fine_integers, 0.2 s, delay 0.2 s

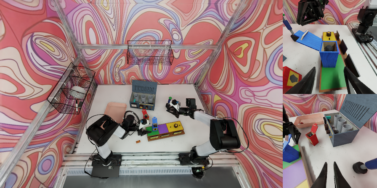R 336 -162 120, 36 82 -44, 91 -41 -2, 14. L 206 1 70, 9 -95 -31, -100 -10 1, 61. Camera -121 64 886, 64 -1 -77, -1 -100 0
33615,-16168,11980,-19039,-12149,-11758,1439,20570,98,6978,15211,-13725,10986,6058

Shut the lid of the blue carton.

27930,-9472,12025,-17325,-14181,-10397,4,21109,-3523,5720,15049,-13929,11055,6082
